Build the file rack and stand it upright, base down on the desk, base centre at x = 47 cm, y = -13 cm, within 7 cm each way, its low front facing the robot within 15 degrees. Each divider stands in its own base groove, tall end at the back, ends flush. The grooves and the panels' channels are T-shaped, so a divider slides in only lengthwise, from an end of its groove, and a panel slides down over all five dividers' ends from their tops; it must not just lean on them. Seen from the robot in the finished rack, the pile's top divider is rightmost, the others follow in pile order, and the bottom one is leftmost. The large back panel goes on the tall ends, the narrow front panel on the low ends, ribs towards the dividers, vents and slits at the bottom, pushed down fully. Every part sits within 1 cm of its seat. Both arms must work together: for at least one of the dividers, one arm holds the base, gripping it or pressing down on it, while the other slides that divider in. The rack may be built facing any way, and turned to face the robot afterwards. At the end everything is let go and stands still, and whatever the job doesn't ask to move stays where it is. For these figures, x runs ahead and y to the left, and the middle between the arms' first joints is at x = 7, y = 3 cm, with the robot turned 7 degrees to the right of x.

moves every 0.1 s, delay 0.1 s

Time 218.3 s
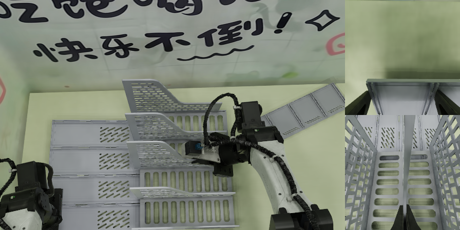C568 R512739311428569499497498600003 L423751276489599498494501600087

R502514490495499499497 L478442506502502525490
R502513490495499499497 L477441508503503525490
R502512491495499499497 L479450507504502520490
R502512491495499499497 L478450511505503520490
R502512491495499499497 L478449514505505521490
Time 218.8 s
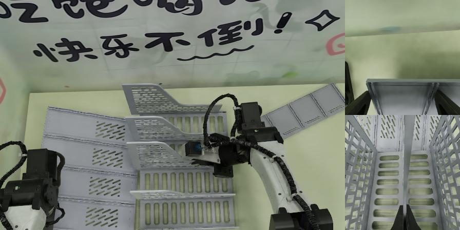C568 R512739311428569498496498600003 L418736279466594499501501600087

R502511492496499499497 L479450516505506520490
R501509494496500499497 L479448520505507521490
R501507496497500500497 L477447519504508522490
R501506498 L479449518504508521490
R501505499 L478446519504509521490
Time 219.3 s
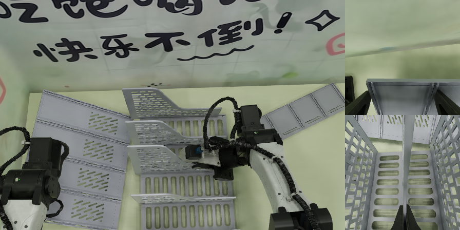C568 R512741309428569497495500600003 L414724285449586505509500600087

R500503499 L478443519504510522490
L479445518504509521490
L481442516506509521490
L482439515506509520490
L484437514506509520490
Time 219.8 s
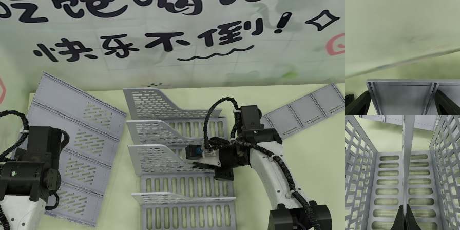C568 R513742309428569496496502600003 L410711292436575513521501598087

L486433513508509519490
L488433511508509518490
L488431510508509517490
L489442506508506514490
L490442504508506514490
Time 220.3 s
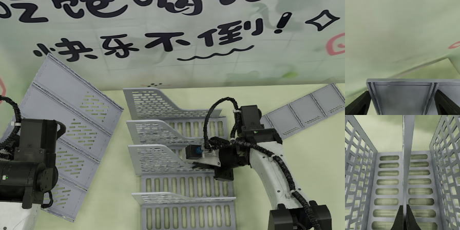C568 R513742309428569496496502600003 L408694297428565525533500594087

L491439505509506514490
L491430507511507515490
L491438505511505513490
L491439505511505513490
L492437506512506513490
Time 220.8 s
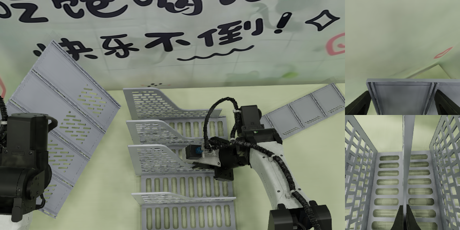C568 R513742309428569496496502600003 L407681299425557534543502590087

L492428509514507514490
L492434508515504512490
L492434508516504512490
L492433508515504512490
L492426508516506513490
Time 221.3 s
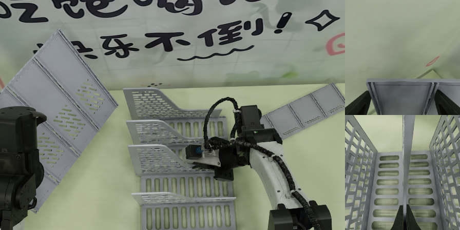C568 R513742309428569496496502600003 L406668303425549544553505585087

L492433505517503511490
L492432503518504510490
L492430504517504510490
L492425504518505511490
L492432502518504509490
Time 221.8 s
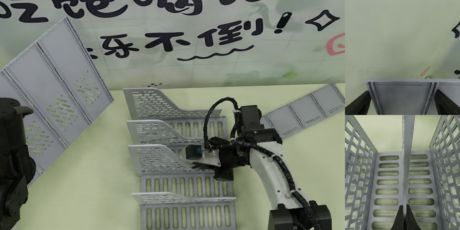C568 R513742309428569496496502600003 L407653307426539554561508579087

L492438500517504507490
L493442500516503506490
L493443500517503506490
L494446497517503505490
L494449495517502504490
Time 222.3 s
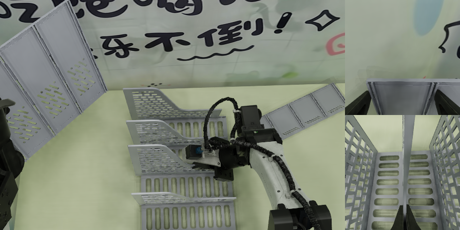C568 R513742309428569496496502600003 L406642310427532560566510574087

L494450494517501504490
L494453494517501503490
L493455493517500503490
L493454493517500503490
L493453492518500503490
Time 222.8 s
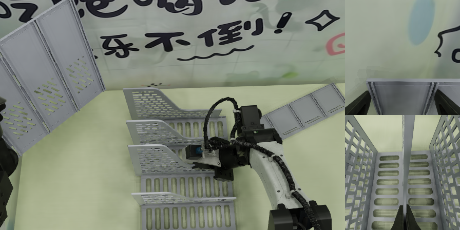C568 R513742309428569496496502600003 L406638311429530564569511572087

L493455491518500502490
L493458490517499501490
L494460490517499501490
L494462490517498501490
L494465489516498501490
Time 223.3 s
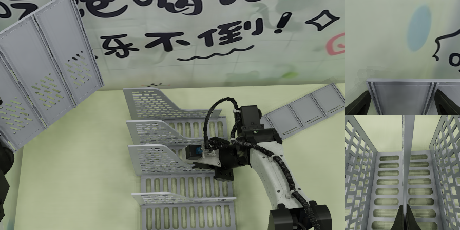C568 R513742309428569496496502600003 L406635312429528565570511571087

L494466489516498501490
L495467489515498501490
L496470490514499500490
L498475490511499500490
L499484492508499500490
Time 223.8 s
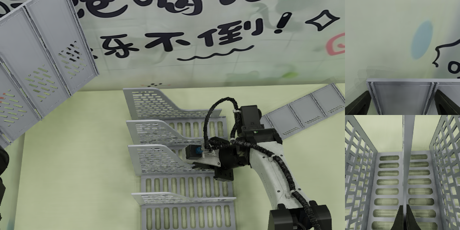C568 R513742309428569496496502600003 L405629311428522566569506572087

L500492496504500500490
hold
L500504503
L500506504
L500506504
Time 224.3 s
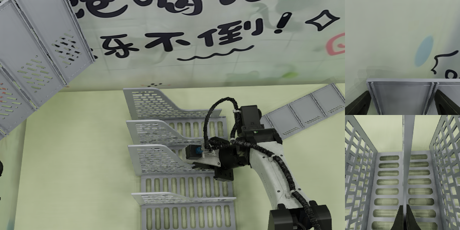C568 R513742309428569496496502600003 L404625309428517568569500573087

L500506504
L500506504
L500505504
L500504503
L500503502
L500503502
L500503502
L500502502
L500502501
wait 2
R494500499500506500497 L511500504500503500490
R488500498500512500497 L522499508501507501490
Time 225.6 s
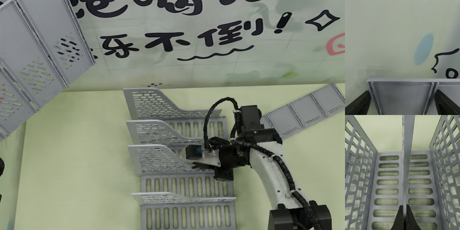C568 R513742308428569495496502600003 L404626309428518567569501573087

R485498500501518499497 L531499510501510501490
R482492508505520499497 L536497511502511501490
R485491514507523499497 L535492506504510501490
R489493520508525498497 L533490505505509501490
R492493523508526498497 L532490505505508501490
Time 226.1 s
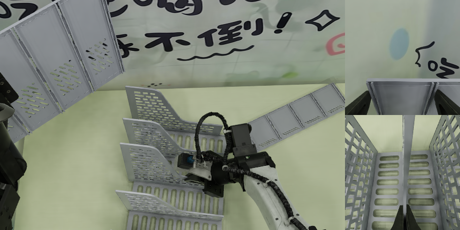C568 R507744301428570502513511599003 L417627315439518577579503562087

R493491525509526498497 L532490505505508501490
R495489527511527498497 L532490506506508500490
R497489528511528497497 L532491507505509500490
R499489529512529497497 L532492509505509500490
R501490531512530496497 L533492509505509500490
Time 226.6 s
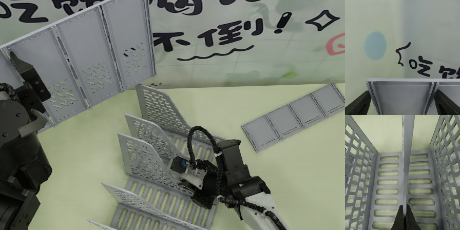C568 R503745298431571516535513593003 L430626318450515585586502550087

R504490532512532496497 L535492510505509500490
R506490533512533496497 L536493511504510501490
R509491533512534495497 L535493511504510501490
R511491533512535495497 L535493510504510500490
R514491533512536495497 L537492510504511500490
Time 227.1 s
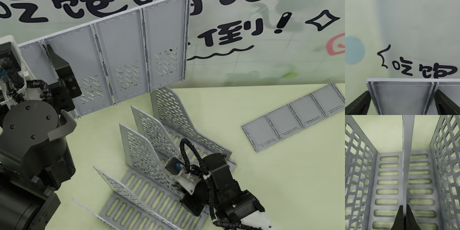C568 R500744297438572530554512584003 L443625322462512592592503538087

R516492533511537495497 L539492511504512500490
R518492536511538495497 L539491511505512499490
R519492539511538495497 L540488509505513499490
R521493544511539495497 L540485507506514498490
R521493547511539494497 L540484507506514498490
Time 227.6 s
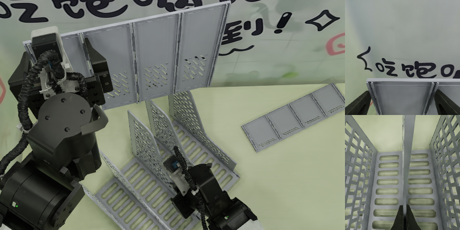C568 R499744299448573544572510568003 L457626327473512596596505527087

R521492553511538494498 L529484503506511497490
R521491555510538494497 L518484499506508497490
R522490555510538494497 L509484496506505497490
R522490553510538493497 L506484495506504496490
R522490549511537493497 L505486495505504497490
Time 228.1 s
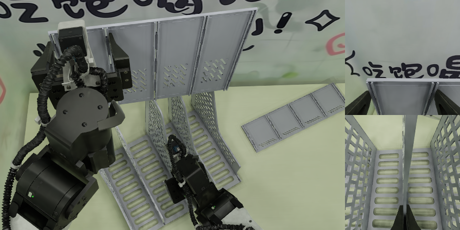C568 R499745309464575556588509546003 L464626330481510598598505519087

R522490545510536493497 L505487494504504497490
R523490542510534493497 L504489494503503497490
R523489540510532493497 L502490494503502498490
R522489539510527493497 L499491495503501498490
R521489537510523493498 L498495497
